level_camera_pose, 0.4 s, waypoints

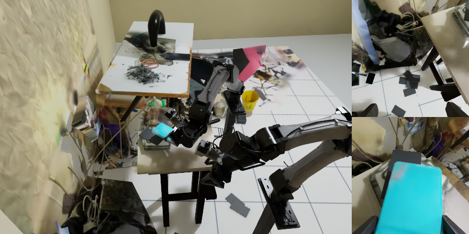R -23 797 788, -69 61 40, 48 -2 88, 72. L 105 705 514, -66 72 20, 28 -1 96, 79. Camera 882, 0 66 75, 100 0 0
R494699447431561540548498588072 L526676379434572520528499596079

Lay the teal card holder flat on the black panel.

R492700448432561541550498587054 L526676379434572520528499596081
